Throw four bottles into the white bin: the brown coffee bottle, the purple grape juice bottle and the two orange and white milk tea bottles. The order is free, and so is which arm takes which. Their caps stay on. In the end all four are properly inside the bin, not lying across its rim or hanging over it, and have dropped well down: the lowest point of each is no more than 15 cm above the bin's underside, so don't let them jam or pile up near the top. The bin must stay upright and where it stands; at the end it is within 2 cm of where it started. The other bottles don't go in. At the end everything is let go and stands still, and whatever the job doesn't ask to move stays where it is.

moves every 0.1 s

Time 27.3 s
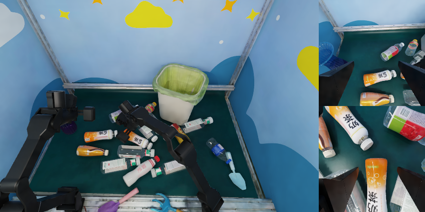C550 R460706379462590521549500587078 L412656376502565576600502495086

R501550499
R501524499
R500503500
hold
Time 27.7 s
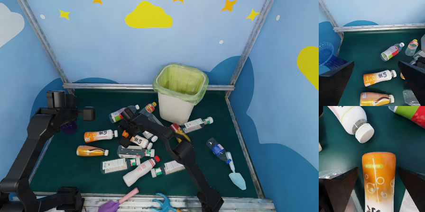C550 R460719378462590521548500587078 L412656376502565576600502495086

hold
hold
hold
R500499501500500500460
R500500500500500499460
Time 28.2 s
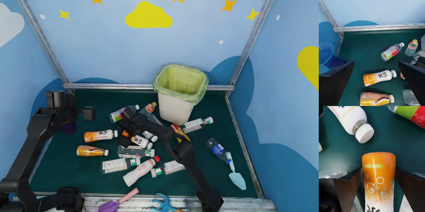C550 R460719378462590521548500587054 L412656376502565576600502495086

R500500500500500500460
R500499501500500500460
R500499500500500500460
R500498500500500500460
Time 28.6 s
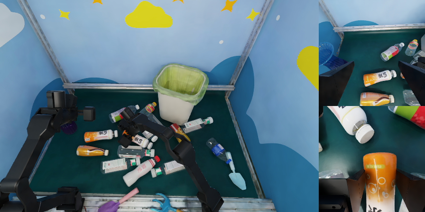C550 R460719378462590521548500587044 L412656376502565576600502495086

R501486500500500500460
R502473501
R504456504503502503490
R507445507507504507490
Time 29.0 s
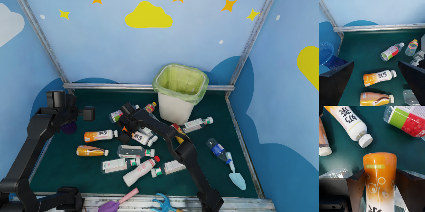C550 R461707379461589523549499587044 L412656376502565576600502495086

R511442510510506510490
R512443512512507512490
R515445515512508513490
R516444516512508513490
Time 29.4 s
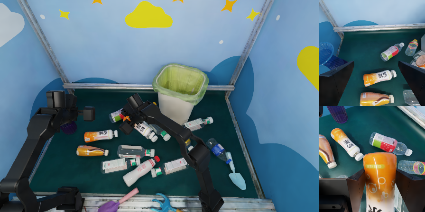C550 R466684385450576541558494581044 L412656376502565576600502495086

R518445517512508513490
R519446517512509513490
R519447518512509513490
R519446518512509513490
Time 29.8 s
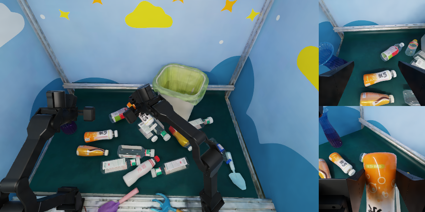C550 R473663392444558559569493572044 L412656376502565576600502495086

R519447518513508513490
R519446518513508513490
R521446519513508513490
R520446518513508513490
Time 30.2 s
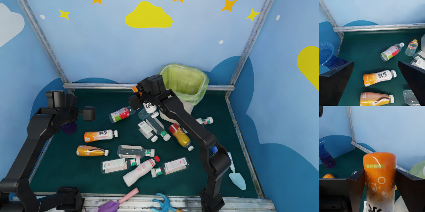C550 R480645399443539572577493564044 L412656376502565576600502495086

R520445518513508513490
R520445518513508513490
R520445518514507513490
R520445518514507513490
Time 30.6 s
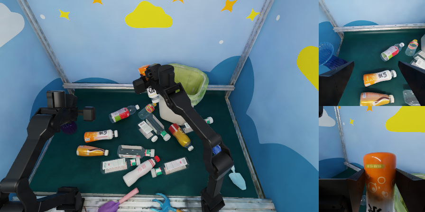C550 R489620408448511585585497553044 L412656376502565576600502495086

R518453516512506511490
R516459513510505510490
R508478508506503505490
R503491503
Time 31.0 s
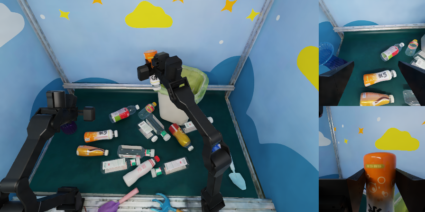C550 R494607413453496588588500547044 L412656376502565576600502495086

hold
hold
hold
hold
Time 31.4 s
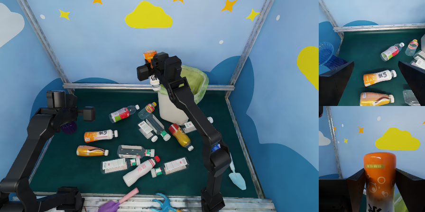C550 R494608413453496588588500547044 L412656376502565576600502495086

R500498499
R507499511501502501490
R526498539505508503490
R553497568510515505490
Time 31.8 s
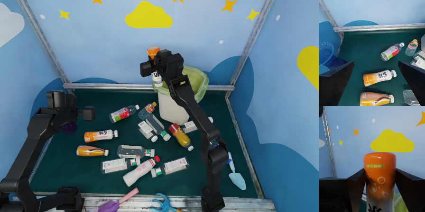C550 R501607422459490591591500541044 L412656376502565576600502495086

R571500579513518505490
R575504570512517504490
R555503544509512502490
R523502517504505501490
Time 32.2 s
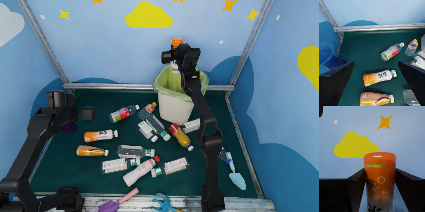C550 R526609446480477595598500521044 L412656376502565576600502495086

R503499502
hold
hold
hold
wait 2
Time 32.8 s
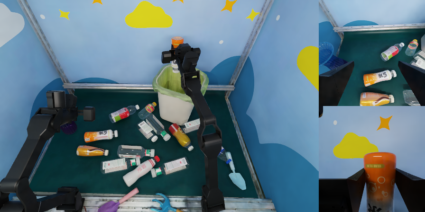C550 R526609446480476595598500521044 L412656376502565576600502495086

R500500501500500500536
R500499500500500500536
R501499500500500500533
R499500501500499500512
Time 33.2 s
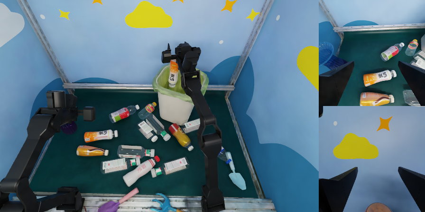C550 R526608446480476595598500521081 L412656376502565576600502495086

R500498500
R500496500
hold
R499498499
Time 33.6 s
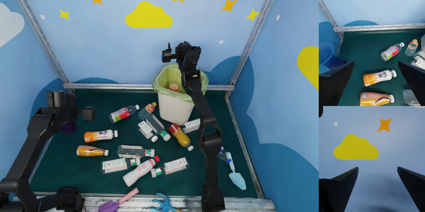C550 R526607446479475595598500522079 L412656376502565576600502495086

hold
hold
hold
hold
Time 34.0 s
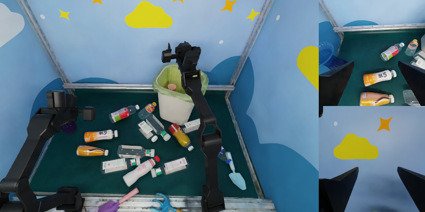C550 R526608446479476595598500522079 L412656376502565576600502495086

hold
hold
R501498500
hold
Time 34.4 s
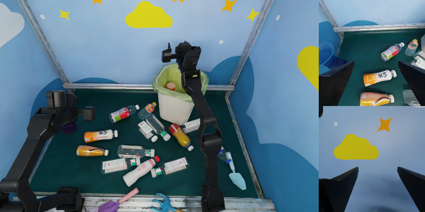C550 R526607446479475595598500522079 L412656376502565576600502495086

hold
hold
R504500498499501500500
R517497493497503500500
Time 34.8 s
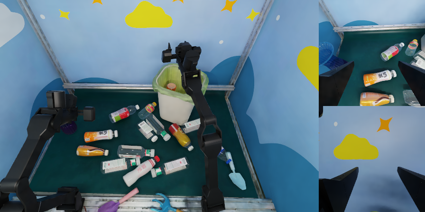C550 R527607446479477595598500521079 L412656376502565576600502495086

R532494484496505499500
R548492474494508499500
R556494463493510499500
R559500455491510499500
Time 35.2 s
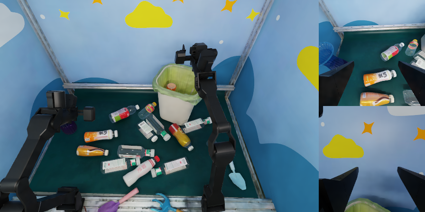C550 R546604433490485598599500510079 L412656376502565576600502495086

R558504449491511499500
R554509446491511500500
R546513447492510500500
R538515452493508500500
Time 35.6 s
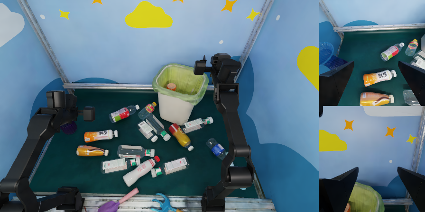C550 R567607412504496600600500496079 L412656376502565576600502495086

R527515462494507500500
R515510476496504500500
R506504490
R502501498
